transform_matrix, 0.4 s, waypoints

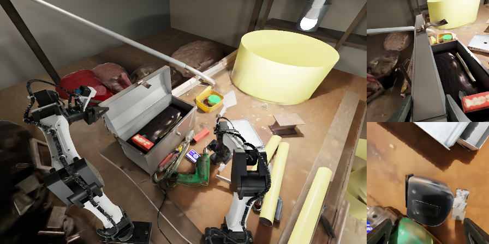R 378 -199 60, 16 0 -99, -68 -73 -11, 90. L 397 352 386, 78 -54 -30, -61 -77 -19, 43. Camera -96 -25 846, 68 3 -74, 6 -100 1
right matrix: 0.721 -0.675 0.156 0.378 -0.684 -0.730 0.001 -0.199 0.113 -0.107 -0.988 0.060; gripper: 0.090
left matrix: 0.128 -0.609 0.782 0.397 -0.333 -0.770 -0.545 0.352 0.934 -0.191 -0.302 0.386; gripper: 0.043

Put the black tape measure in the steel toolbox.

right matrix: 0.627 -0.733 0.264 0.396 -0.727 -0.672 -0.142 -0.218 0.282 -0.103 -0.954 0.022
left gripper: 0.020
